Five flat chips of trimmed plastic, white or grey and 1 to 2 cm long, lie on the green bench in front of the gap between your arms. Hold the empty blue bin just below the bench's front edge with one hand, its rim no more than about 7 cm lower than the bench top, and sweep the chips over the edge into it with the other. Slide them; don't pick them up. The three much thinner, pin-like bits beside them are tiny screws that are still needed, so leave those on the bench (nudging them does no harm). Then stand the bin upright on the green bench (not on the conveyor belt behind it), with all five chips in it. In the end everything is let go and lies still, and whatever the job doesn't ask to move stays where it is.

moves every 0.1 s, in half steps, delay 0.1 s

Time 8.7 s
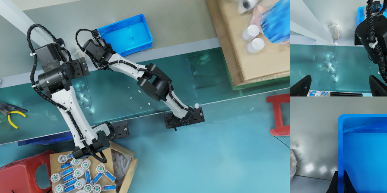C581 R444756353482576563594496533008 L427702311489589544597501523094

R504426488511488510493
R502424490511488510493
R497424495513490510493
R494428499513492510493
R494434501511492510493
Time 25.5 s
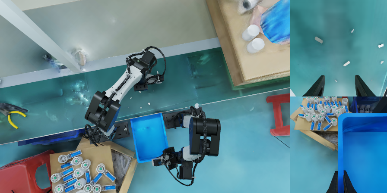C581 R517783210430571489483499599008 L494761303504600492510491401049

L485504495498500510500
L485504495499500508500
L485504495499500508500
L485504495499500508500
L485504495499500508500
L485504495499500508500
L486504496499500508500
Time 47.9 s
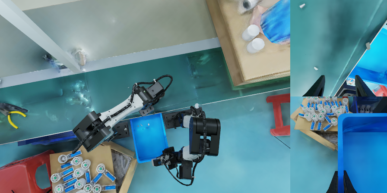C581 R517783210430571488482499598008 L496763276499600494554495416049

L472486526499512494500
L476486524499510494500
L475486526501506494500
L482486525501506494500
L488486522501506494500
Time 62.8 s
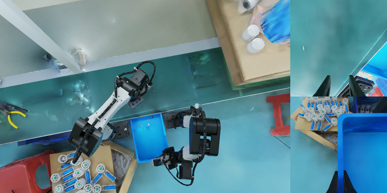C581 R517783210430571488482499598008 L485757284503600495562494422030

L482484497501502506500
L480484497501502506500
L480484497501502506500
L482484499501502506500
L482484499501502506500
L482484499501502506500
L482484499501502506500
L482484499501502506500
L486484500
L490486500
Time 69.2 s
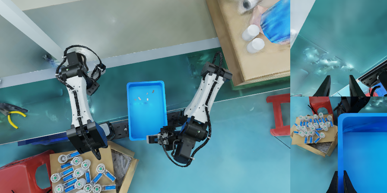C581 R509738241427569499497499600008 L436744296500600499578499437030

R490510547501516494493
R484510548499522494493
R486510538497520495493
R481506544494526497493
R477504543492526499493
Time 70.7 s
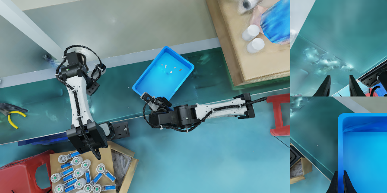C581 R506740282452572550565492575008 L436744296500600499578499437030

R502498539494528515493
R510500538493526517493
R520500542495528517493
R522502542495528515493
R526502543498528514493
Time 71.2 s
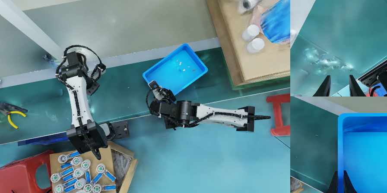C581 R514742293466572561583493555008 L436744296500600499578499437030

R529504543496526514493
R528506543496524512493
R527504545498524514493
R523504548500520514493
R515500547501518516493
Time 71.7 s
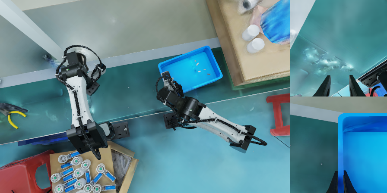C581 R527744303484573566595492531008 L436744296500600499578499437030

R505516543505512517493
R488528539507504519493
R480534535509500522493
R476520537511500522493
R464508533515496523493
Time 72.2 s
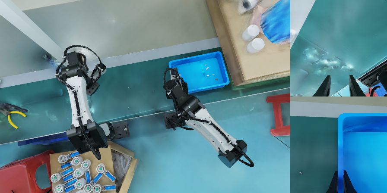C581 R536753307497576565598490516008 L436744296500600499578499437030

R459500530517494523493
R459500528515492523493
R462498524515494523493
R460490524515492523493
R464494521511494520493
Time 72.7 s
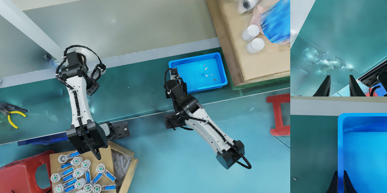C581 R536758309496575566598491516008 L436744296500600499578499437030

R465498517509494520493
R467502515509494518493
R468508513507494517493
R472506512505494517493
R474504508504494515493
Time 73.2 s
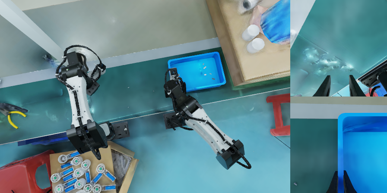C581 R535759310494572569599493515008 L436744296500600499578499437030

R475502506502494514493
R475502504502492514493
R473502504502492514493
R473502504502492514493
R473502504502492512493
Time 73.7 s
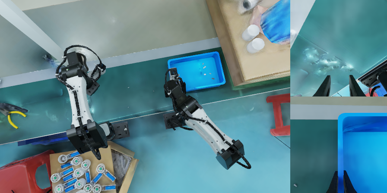C581 R535759310494572569599493515008 L436744296500600499578499437030

R473502504502492512493
R475502504502494514493
R477502506502494514493
R475502506502494514493
R473502504502492512493
R473502504502492512493
R475502504502494512493
R477502504502494512493
R477502506502494514493
R477502504502494514493
R475502504502494512493
R473502504502492512493
R475502504502494512493
R477502504502494512493
R477502504502494512493
R477502504502494512493
R477502504502494512493
R477502504502494512493
R477500504500494512493
R479500503500494510493
R482500501499494508493
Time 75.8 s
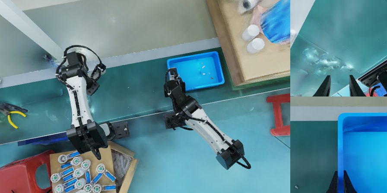C581 R534759311492571570599495516008 L436744296500600499578499437030

R484500499499496508493
R486498502499496508493
R486500502499496508533
R486500500499496508533
R486498500499496508524
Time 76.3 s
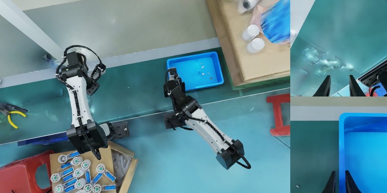C581 R533760311491571570599496517027 L436744296500600499578499437030

R486496502501498508500
R486494502501498508500
R488494502501498508500
R489494504501500508500
R489472504501500508500
R488452502501498508500
R488418502501498508500
R485388504501498508500
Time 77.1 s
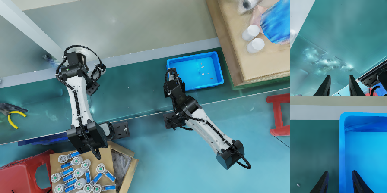C581 R533758311491571570598496517039 L436744296500600499578499437030

R488378500499498508500
R493388495495498503500
R498432489492498501500
R500470488492498501500
R500496488492500501500
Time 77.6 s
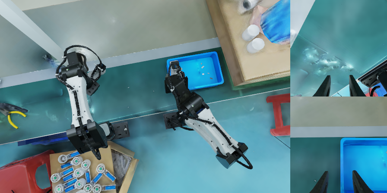C581 R532737312489568572598498517039 L436744296500600499578499437030

R497496491493498503500
R495492495495498505500
R494490497497500506500
R492488497497500506500
R492488499499500506500
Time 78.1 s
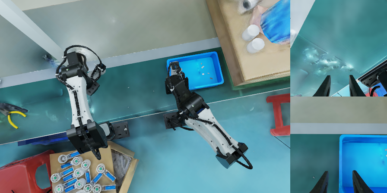C581 R532738311490570570598496518039 L436744296500600499578499437030

R492488499499500506500
R494486501499500506500
R494486501499500506500
R492486499499500506500
R490486498499500506500
R492486499499500508500
R494486501499502508500
R494486501499502508500
R490486498499500506500
R490486498499500506500
R492486501499500508500
R494486501499502506500
R492486501499500508500
R490486500499500508500
R492486501499500508500
R490486500499500508500
R490486500499500508500
R490486500499500508500
R490486500499500508500
R490486500499500508500
R492486501499500506500
R494486499
R496492499
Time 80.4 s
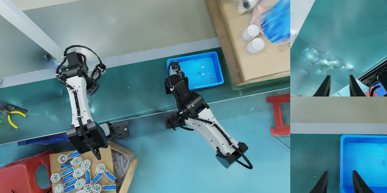C581 R532737311489571570598497519039 L436744296500600499578499437030

hold
hold
hold
hold
hold
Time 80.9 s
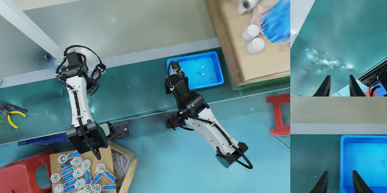C581 R532737311489571570598497518039 L436744296500600499578499437030

done
